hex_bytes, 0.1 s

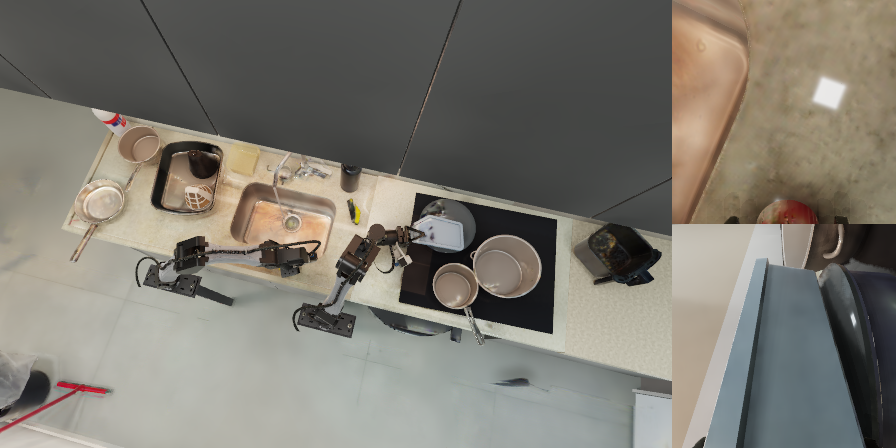R 309 1361 380, 100 0 5, 0 100 4, 65. L -159 1457 288, 26 96 6, 20 0 -98, 43. Camera 1477, 0 95 30, 100 0 0

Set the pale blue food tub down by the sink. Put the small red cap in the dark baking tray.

8048007FE7FC8087FB5108047F87FE8008008008A4
